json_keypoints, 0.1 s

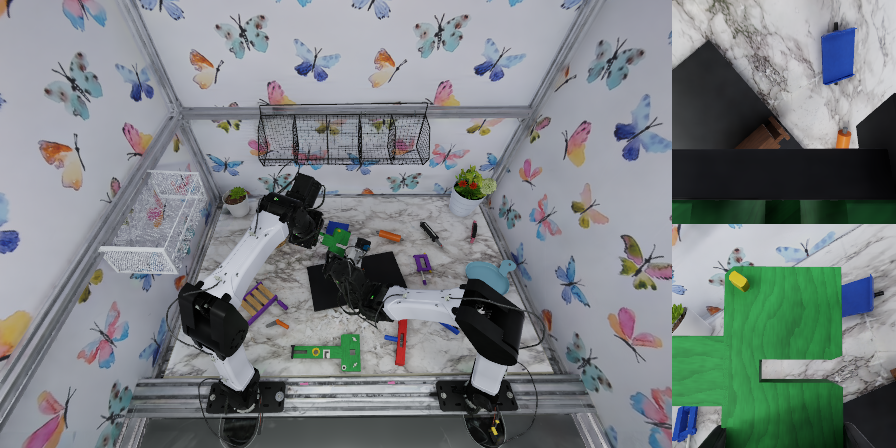R 345 64 155, 89 28 -35, 2 -80 -60, 55. L 370 126 233, 40 -21 -89, 84 -32 45, 31. Camera -117 68 881, 63 0 -78, -1 -100 0
{"right": {"points": [237.3, 30.1, 196.5, 343.9, 93.8, 177.2, 345.3, 33.8, 132.3]}, "left": {"points": [322.3, 150.9, 340.2, 391.4, 117.4, 244.5, 348.6, 133.8, 221.6]}}

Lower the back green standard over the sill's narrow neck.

{"right": {"points": [237.2, 31.0, 198.9, 344.1, 78.7, 167.8, 345.0, 52.3, 148.0]}, "left": {"points": [323.3, 151.2, 340.2, 380.2, 124.3, 237.5, 363.5, 130.7, 228.6]}}
